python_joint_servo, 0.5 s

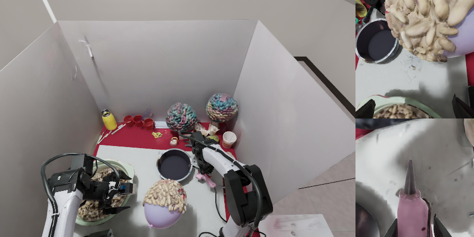R joints 16 98 63 -50 11 45, 313 -171 49, 14 -15 -98, -50 -87 6, 39. L joints 10 58 56 -85 42 103, 158 147 193, 16 -65 -75, -98 -2 -20, 91. Camera -60 -24 861, 65 -3 -76, -3 -100 1
right.servo_j([0.279, 1.716, 1.108, -0.872, 0.186, 0.788])
right.gripper.move(0.039)
left.servo_j([0.181, 1.019, 0.975, -1.479, 0.728, 1.795])
left.gripper.move(0.091)

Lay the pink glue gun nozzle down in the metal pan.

right.servo_j([0.279, 1.677, 1.166, -0.912, 0.190, 0.786])
right.gripper.move(0.034)
left.gripper.move(0.092)
